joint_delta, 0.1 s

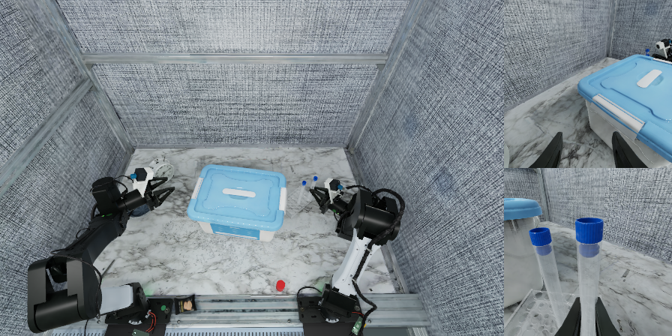R joints -23 119 36 79 -68 -4, 402 -305 103, 70 71 -4, 71 -70 0, 13. L joints 14 75 36 20 63 19, 349 236 220, 63 -76 -14, -77 -63 -3, 49. Camera -131 -53 877, 64 -1 -77, -1 -100 0

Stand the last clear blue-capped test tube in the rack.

R500524495532501499487 L500500500500500500501
